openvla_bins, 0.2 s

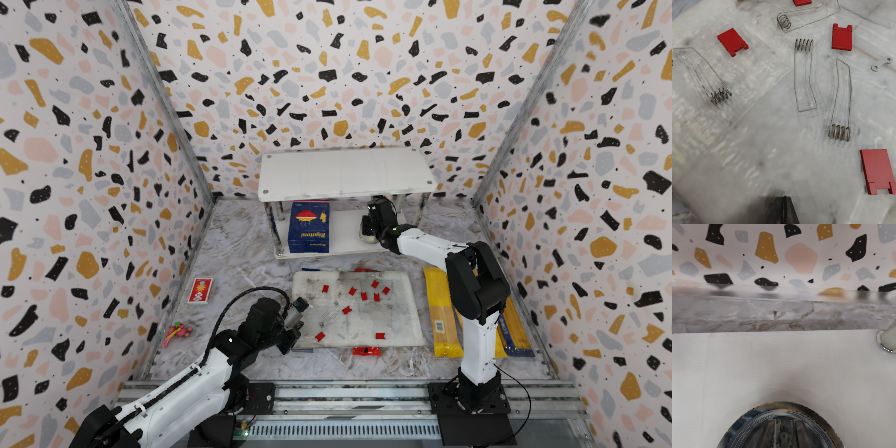R 130 -18 980, -7 -25 96, 100 -5 6, 11. L -105 294 808, 53 10 84, 66 57 -49, 0. Camera 864, 1 -65 -76

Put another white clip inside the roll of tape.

132 150 109 136 119 138 31 128 128 128 128 128 128 0
